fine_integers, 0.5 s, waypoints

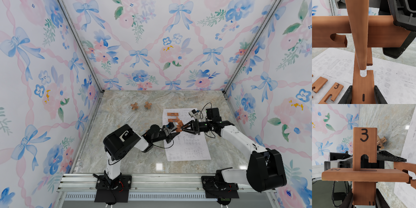R 256 -101 182, 8 93 -36, 13 -37 -92, 27. L 275 -75 109, 35 -93 -15, -94 -35 1, 27. Camera -123 67 879, 63 0 -78, 0 -100 1
25554,-10144,18211,-19388,-738,-1629,2727,27540,-7490,10903,16006,-10915,13669,2699

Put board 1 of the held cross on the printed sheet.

25552,-10144,18210,-19405,-715,-1652,1700,27691,-6559,9657,15945,-11068,13362,1700
